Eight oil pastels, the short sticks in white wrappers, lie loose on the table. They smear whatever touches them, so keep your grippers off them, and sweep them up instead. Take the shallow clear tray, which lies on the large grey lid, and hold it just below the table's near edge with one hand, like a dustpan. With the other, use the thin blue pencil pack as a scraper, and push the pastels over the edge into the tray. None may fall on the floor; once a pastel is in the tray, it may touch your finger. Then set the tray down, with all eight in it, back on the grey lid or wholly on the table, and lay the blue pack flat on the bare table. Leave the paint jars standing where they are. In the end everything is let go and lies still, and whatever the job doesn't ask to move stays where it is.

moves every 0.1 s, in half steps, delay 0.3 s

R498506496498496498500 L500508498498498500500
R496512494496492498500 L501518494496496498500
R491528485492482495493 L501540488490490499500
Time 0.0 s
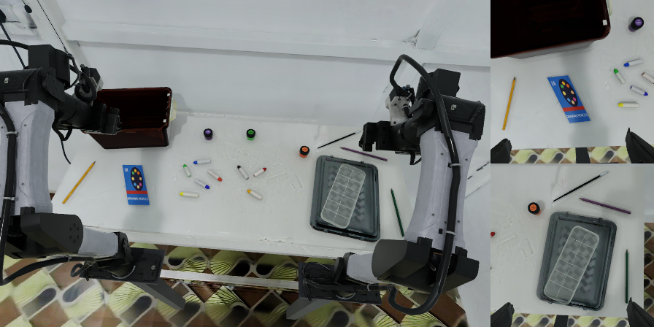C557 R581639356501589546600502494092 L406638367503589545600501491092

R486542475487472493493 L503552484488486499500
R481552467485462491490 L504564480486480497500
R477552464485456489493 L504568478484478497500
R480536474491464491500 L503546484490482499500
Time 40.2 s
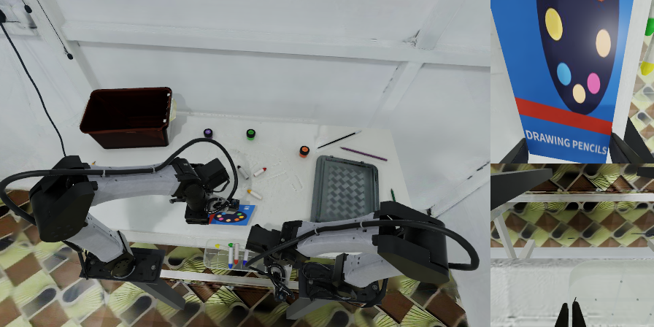C557 R524717306501599513400500510002 L467703336509599507493507401063

hold
hold
hold
L501500516500496502500
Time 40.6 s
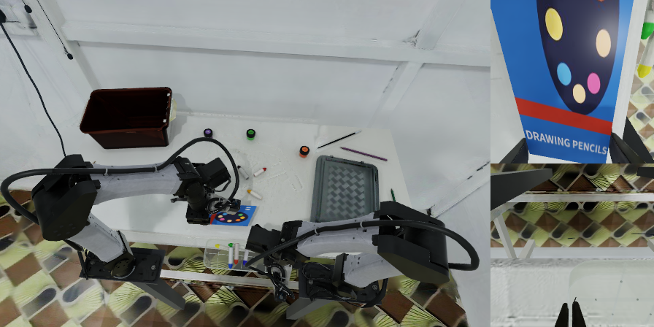C557 R524717306501599513400500510002 L468703336509599505492506400063

L503500532500494502500
L509500557502490502500
L510500573502490502500
L511502577502490502500
L509502580502490502500
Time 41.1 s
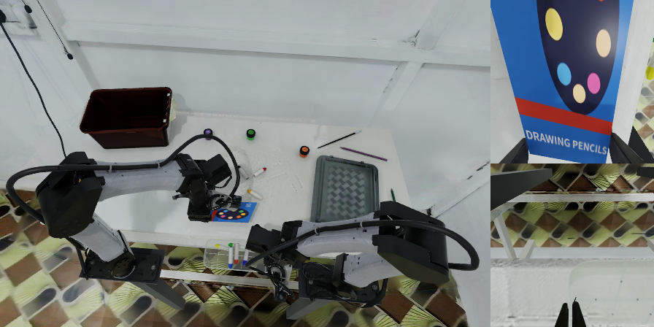C557 R524717306501599513400500510002 L469703340508600505495505400063

L509500580502490502500
L511500583504490502500
L507500558502494502500
L505502558502492504500
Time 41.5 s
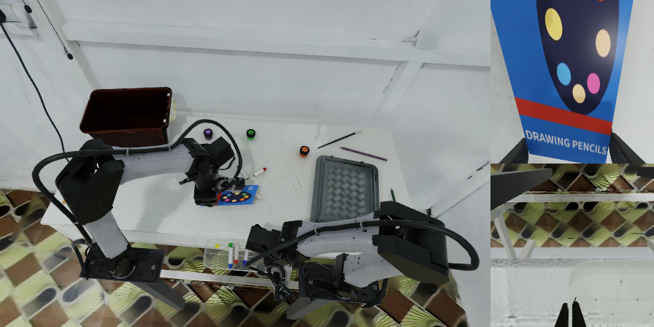C557 R524717306501599513400500510002 L471703353508600506503506400063

L506502568502492504500
L509502586504488504500
L503502562504492504500
L505502562504492504500
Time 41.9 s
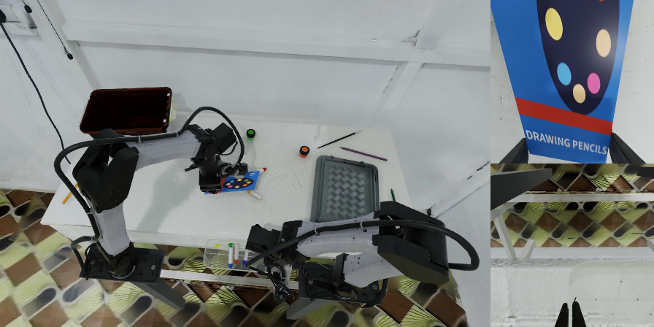C557 R524717306501599513400500510002 L473703364507600507508506400063

L506502568502490506500
L507504586504486506500
L501506562504490506500
L501508556502492506500
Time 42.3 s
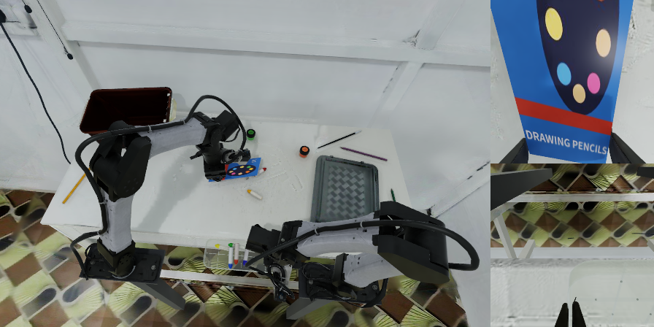C557 R524717306501599513400500510002 L475703376506600507513506401063

L503506554502492506500
L505510560502492504500
L500510550502494506500
L499508530502496506500
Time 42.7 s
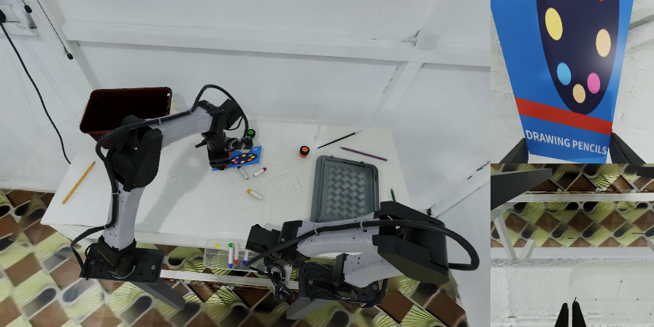C557 R524717306501599513400500510002 L477703387505600508518507402063

L498508524
L498508522
L498510526
L496512522499498506500
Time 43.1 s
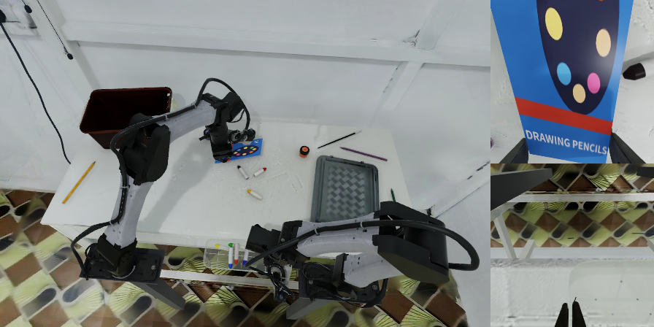C557 R524717306501599513400500510002 L478704394504600508521507402063

L493510515501498506500
L493510507
L490506497504500506500
L487506491505500508500
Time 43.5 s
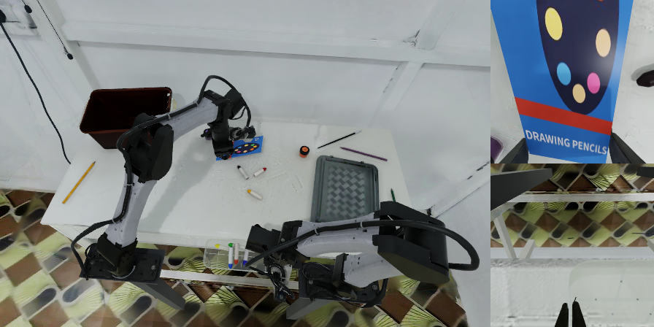C557 R524717306501599513400500510002 L479705397504600508521507403063

L487508489503500508500
L487502487503500508500
L491496489504500506500
L491496489504500506500
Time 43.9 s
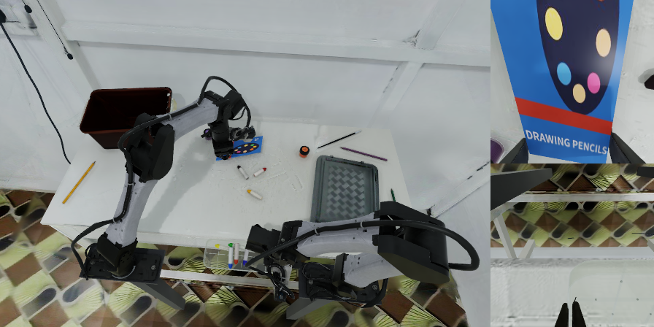C557 R524717306501599513400500510002 L478706398502600508521507403063

L495490490504500504500
L497486492506500503500
L497486492506500501500
L497486492506500501500
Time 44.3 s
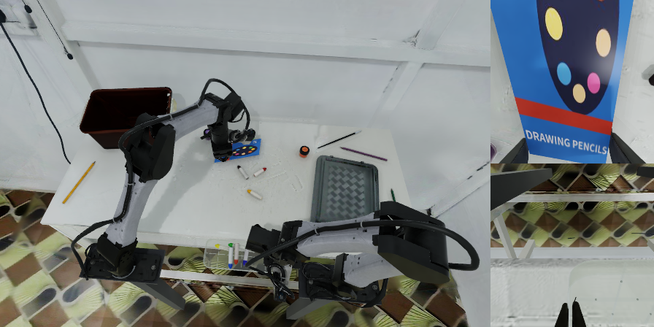C557 R524717306501599513400500510002 L477708397500600507521507403063

L498486494
L502488498
L502494498
L504500496
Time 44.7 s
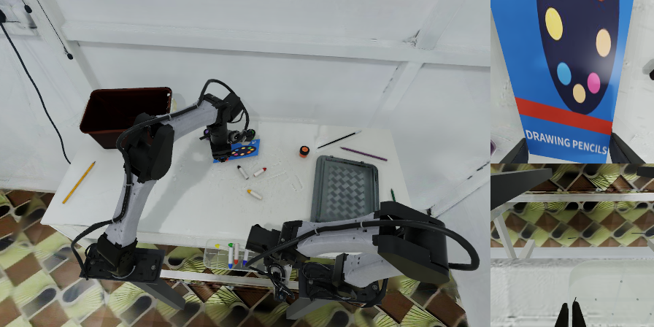C557 R524717306501599513400500510002 L476707396500600509521509403063

L502502496
hold
hold
hold
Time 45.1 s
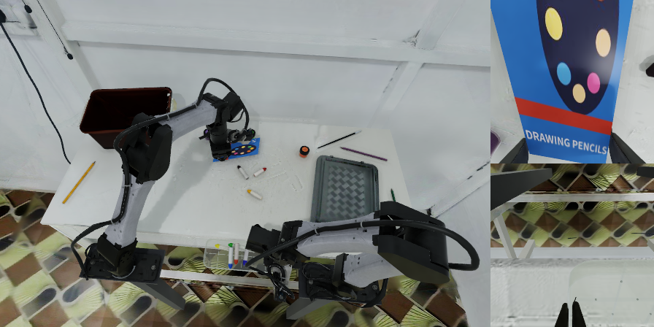C557 R524717306501599513400500510002 L476706396500599510521510403063

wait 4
L502504500
L502508498
L503516492
L503522488
L506520479
L508516475498500500500
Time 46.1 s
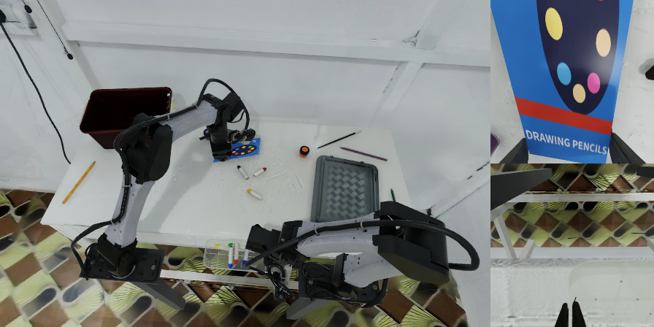C557 R524717306501599513400500510002 L476706396500599511522510403063

L509508467
L513504461496500500500
L514502451
L517502444496498498500
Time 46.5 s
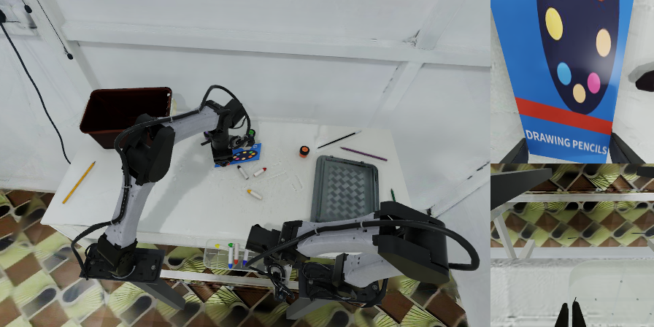C557 R524717306501599513400500510002 L478710393500600510521510403063

L517502436496500498500
L517502434
L517502434494504499500
L517504434494508499500
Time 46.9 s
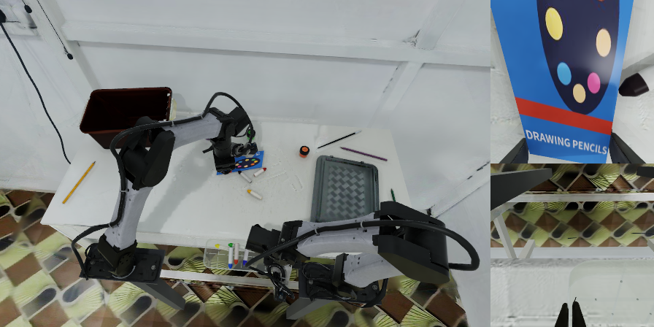C557 R524717306501599513400500510002 L480710384500600509520509402063

L517504436494514499500
L517504436494520499500
L515504439494524497500
L511504439494530497500
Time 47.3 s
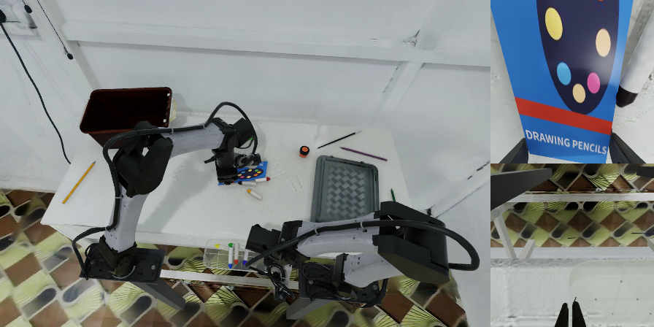C557 R524717306501599513400500510002 L482710374500600508516508402063

L505504437492530499500
L503506436492530499500
L498506432492524499500
L494506428492518499500
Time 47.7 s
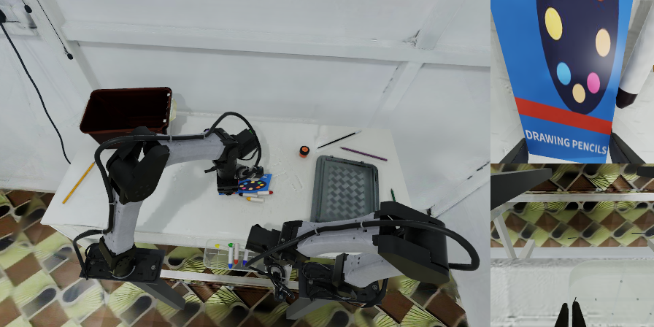C557 R524717306501599513400500510002 L484710364501600507506507400063

L490506427492512499500
L488506427494506499500
L486506429494502499500
L488506433
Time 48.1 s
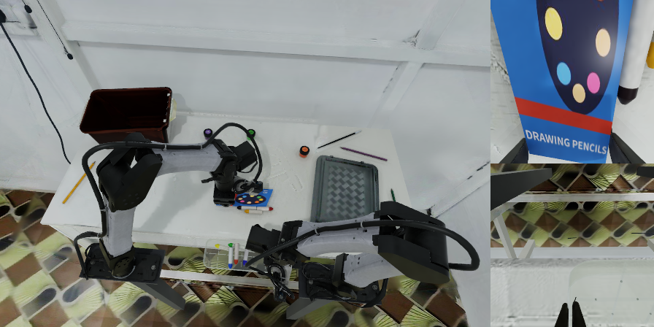C557 R524717306501599513400500510002 L483710353501600505495505400063

L491506439494498501500
L491506441494498501500
L491506443494496501500
L491506445496496500500
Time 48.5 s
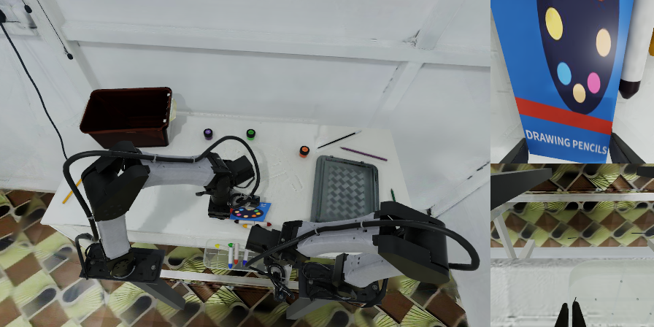C557 R524717306501599513400500510002 L480710342502600505491505401063

L493506446496496500500
L493506446496496500500
L494506452496496500500
L494502456496496500500
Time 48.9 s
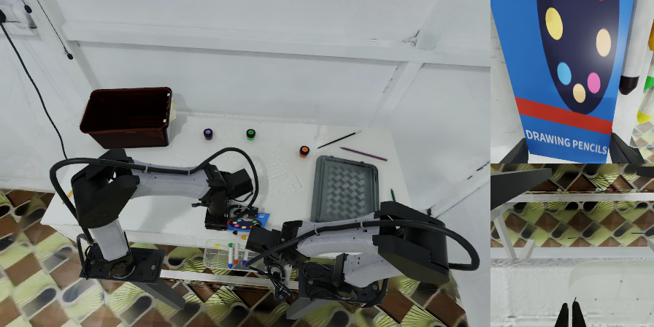C557 R524717306501599513400500510002 L479710333502600504491505401063

L495498470496496500500
L496494482496496500500
L497488506494496499500
L496482524494498499500
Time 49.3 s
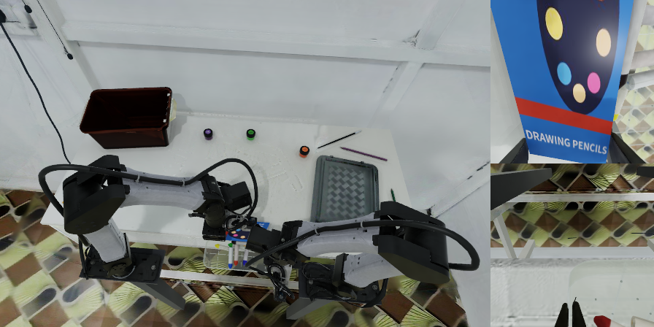C557 R524717306501599513400500510002 L478709326504600504491505401063

L502480552494500497500
L511476577497502492500
L520478569499504492500
L516490569498508496500
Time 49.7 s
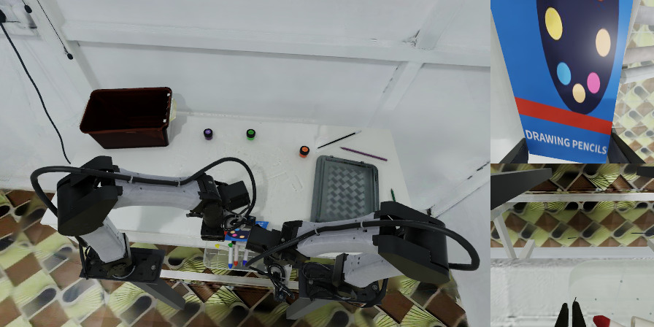C557 R524717306501599513400500510002 L477707326504600504494504400063

L512498575496508500500
L511504583496506502500
L511506585496508504500
L511508587498508504500
